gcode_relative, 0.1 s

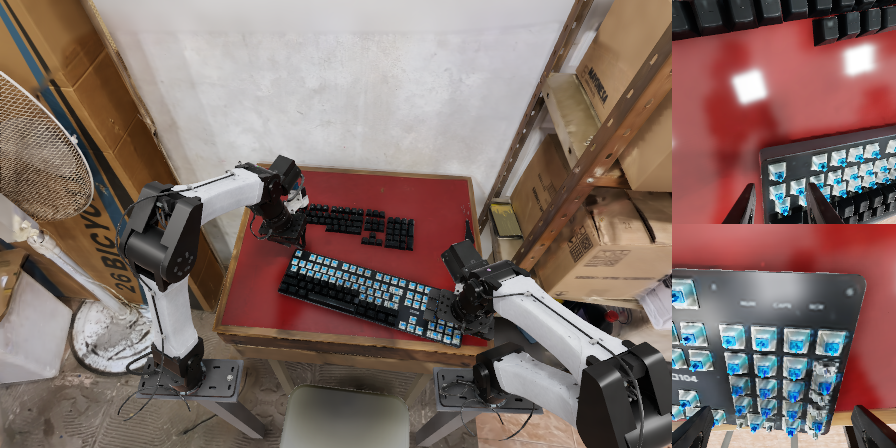R 130 -244 38, 7 10 -99, -26 -96 -12, 95. L 314 113 54, -1 -27 -96, -28 -92 26, 36. Camera -198 -19 881, 57 4 -82, 4 -100 -2

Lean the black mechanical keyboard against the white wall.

T1 G91 G1 X-0.5 Y-0.1 Z-2.9
T2 G91 G1 X-0.3 Y0.0 Z-3.3 A0.0 B0.0 C0.0 S34.8
